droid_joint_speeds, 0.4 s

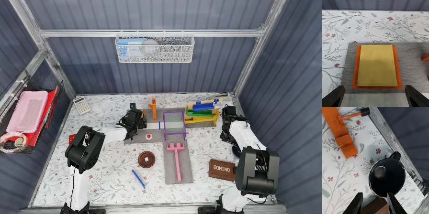R joints -8 94 67 -52 27 26, 308 -421 112, 10 -45 -89, -62 -72 30, 34. L joints -29 124 76 3 -23 -19, 501 105 51, 76 3 -65, 3 -100 -1, 88. Camera -113 -45 925, 63 0 -78, -2 -100 -1

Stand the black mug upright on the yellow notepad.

[-0.03, 0.03, -0.06, 0.08, -0.03, -0.02, 0.61, 0.00, 0.00, 0.00, 0.00, 0.00, 0.00, 0.00]
